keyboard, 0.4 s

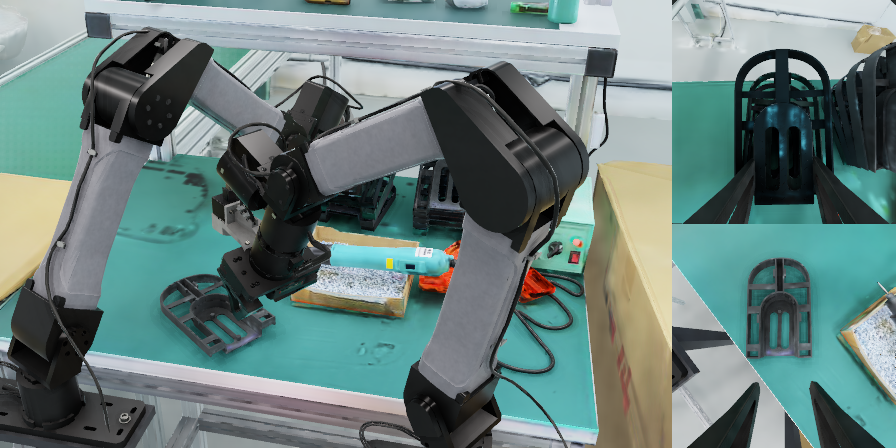R -96 580 811, -29 89 35, 77 0 64, 55. L 17 589 1153, 37 61 70, 92 -15 -36, 58. Camera 664, 0 50 87, 100 0 0

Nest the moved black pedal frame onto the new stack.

L> d2 s1 i1 j4 x13
